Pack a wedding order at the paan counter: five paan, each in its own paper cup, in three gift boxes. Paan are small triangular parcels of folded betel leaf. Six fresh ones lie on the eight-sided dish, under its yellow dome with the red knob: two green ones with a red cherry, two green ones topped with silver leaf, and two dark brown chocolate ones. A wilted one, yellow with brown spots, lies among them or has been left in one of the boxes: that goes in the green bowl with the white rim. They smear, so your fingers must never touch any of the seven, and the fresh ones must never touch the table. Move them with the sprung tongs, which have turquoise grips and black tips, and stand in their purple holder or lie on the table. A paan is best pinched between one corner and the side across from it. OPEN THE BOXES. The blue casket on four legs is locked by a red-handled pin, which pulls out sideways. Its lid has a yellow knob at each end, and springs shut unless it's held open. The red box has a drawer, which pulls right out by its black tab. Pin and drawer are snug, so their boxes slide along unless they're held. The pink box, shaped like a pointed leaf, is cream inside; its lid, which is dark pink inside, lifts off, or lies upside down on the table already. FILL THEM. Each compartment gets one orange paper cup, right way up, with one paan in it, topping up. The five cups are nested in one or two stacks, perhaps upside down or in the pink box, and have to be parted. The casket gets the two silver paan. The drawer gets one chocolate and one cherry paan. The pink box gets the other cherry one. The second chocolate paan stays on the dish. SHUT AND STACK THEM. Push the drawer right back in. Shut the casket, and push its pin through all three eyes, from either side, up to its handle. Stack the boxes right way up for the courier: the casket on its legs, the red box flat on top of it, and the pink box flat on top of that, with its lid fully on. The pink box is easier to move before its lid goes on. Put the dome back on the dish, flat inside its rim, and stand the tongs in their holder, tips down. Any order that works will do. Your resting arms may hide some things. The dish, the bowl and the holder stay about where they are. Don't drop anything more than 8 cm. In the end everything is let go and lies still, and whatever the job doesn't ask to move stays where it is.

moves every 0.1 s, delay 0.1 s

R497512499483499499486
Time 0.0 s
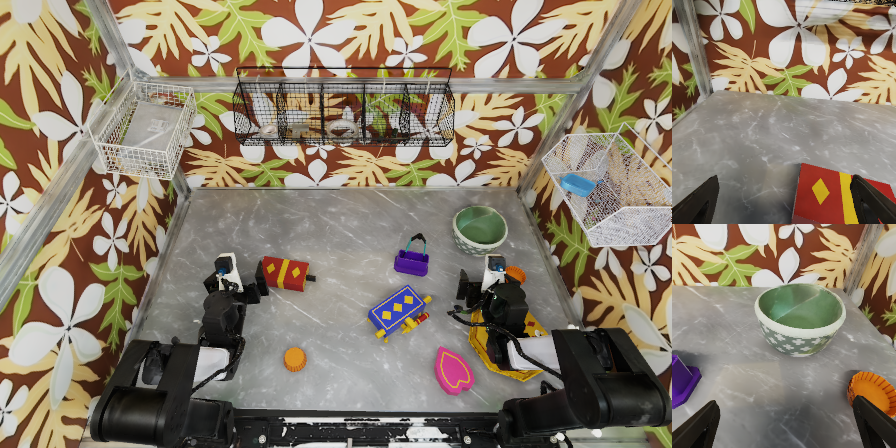C551 R591701368513532594599491489092 L439690366495513599600493506092

R495523498466497499486
R519523499460497502492
R544527495459496505500
R566538485461497509500
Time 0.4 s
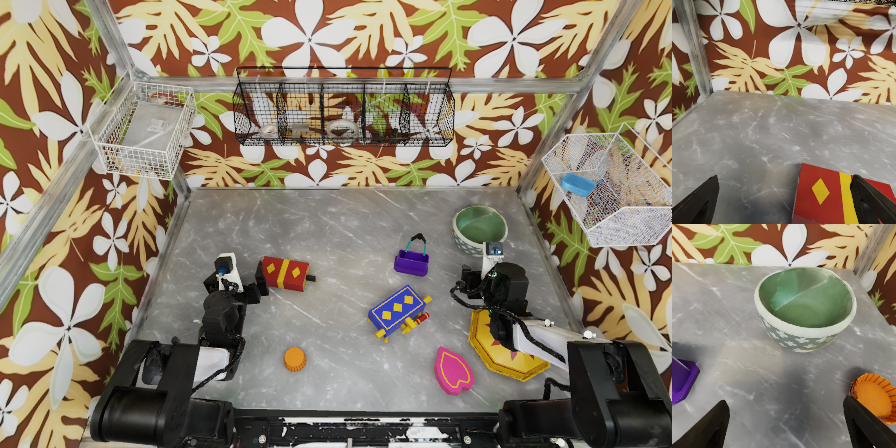C551 R595701372513551585599489491078 L439690366495513599600493506092

R566540481466495513500
R545528486477494512500
R531513495487494509500
R509503499494493506500
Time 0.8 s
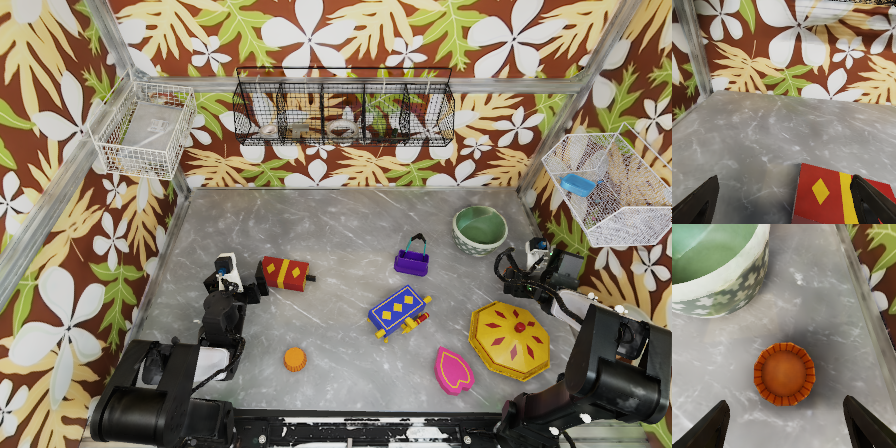C551 R621711368513575564599495486078 L439690366495513599600493506092

R498500502497493504500
R494499501499495503500
R496499501499496502500
R498498502500497501500
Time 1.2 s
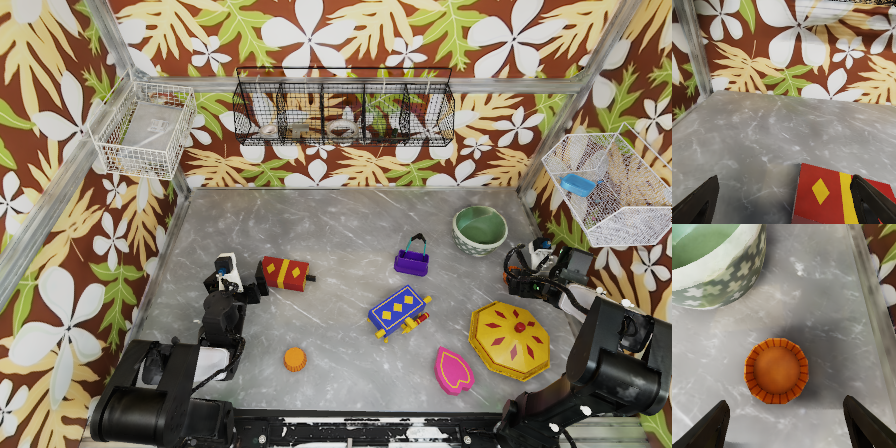C551 R622712367507578562600498490078 L439690366495513599600493506092

R498497503
R500497503
R500498502
hold
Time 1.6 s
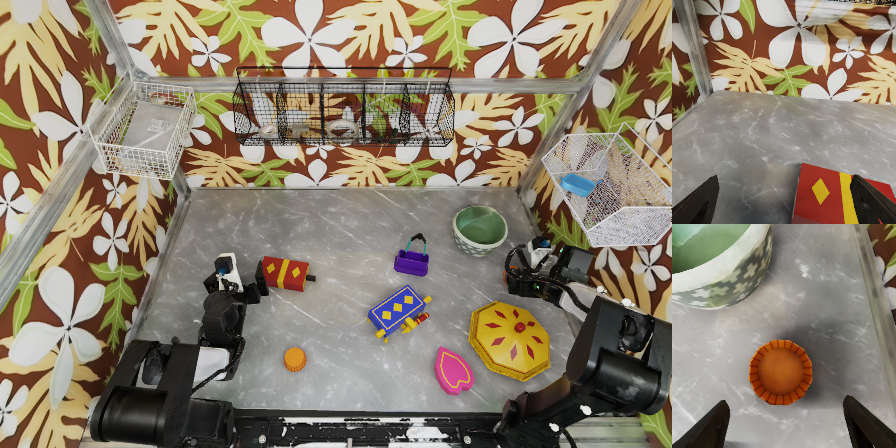C551 R622711368506578562600499493078 L439690366495513599600493506092

hold
hold
R502508510501503500500
R503515519503506499500
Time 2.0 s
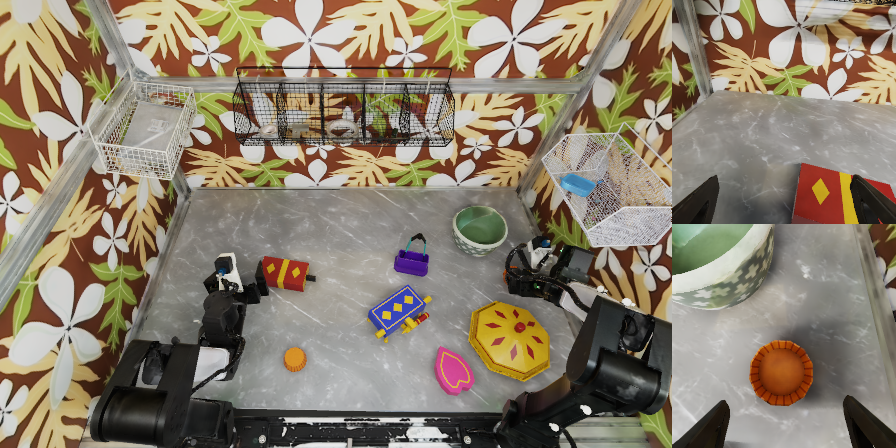C551 R621711368505578562600499493078 L439690366495513599600493506092

R502519523503506499500
R501516522503505498500
R502511520503504498500
R505508519503503498500
